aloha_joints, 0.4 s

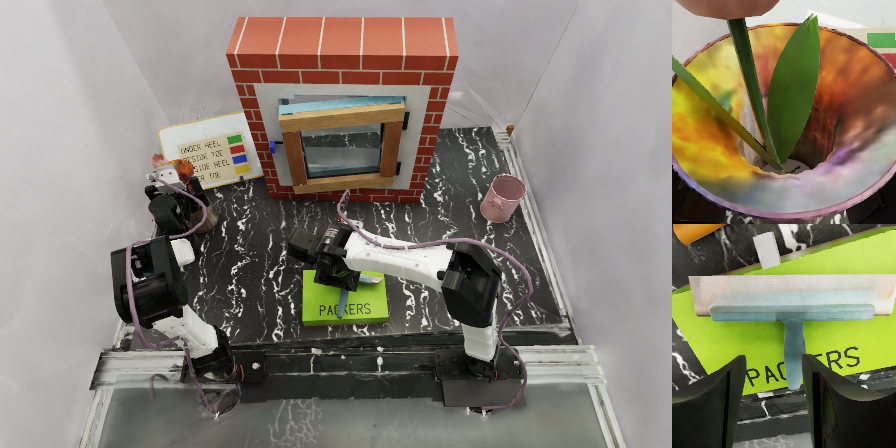R joints 65 108 89 -66 20 78, 180 20 105, 35 -8 -93, -24 -97 -1, 46. L joints 19 96 37 53 4 0, 442 441 150, 96 25 -9, 25 -97 1, 72. Camera -179 -1 964, 52 3 -85, -1 -100 -4
[0.326, 1.668, 0.644, 0.926, 0.073, 0.002, 0.81, 1.130, 1.893, 1.559, -1.153, 0.353, 1.368, 0.52]

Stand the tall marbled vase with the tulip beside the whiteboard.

[0.340, 1.727, 0.659, 1.058, 0.038, 0.002, 0.34, 1.131, 1.898, 1.570, -1.170, 0.362, 1.370, 0.51]
